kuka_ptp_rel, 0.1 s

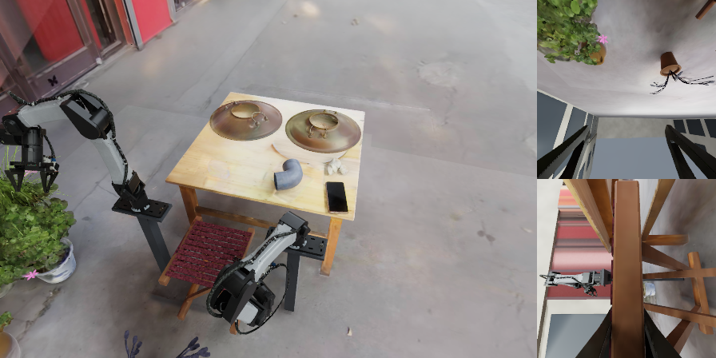R joints 157 177 65 -66 78 -92, -61 -96 360, 58 82 -1, 0 -1 -100, 31. L joints 99 94 79 -79 -41 83, -154 557 661, -65 -14 -75, 24 -97 -3, 92. Camera -657 -395 1408, 70 20 -69, 27 -96 -1

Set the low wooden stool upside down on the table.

R: GRIP(0.0)
L: PTP_REL {A1 0.01, A2 0.00, A3 0.01, A4 -0.01, A5 -0.06, A6 -0.04}
L: GRIP(93.2)
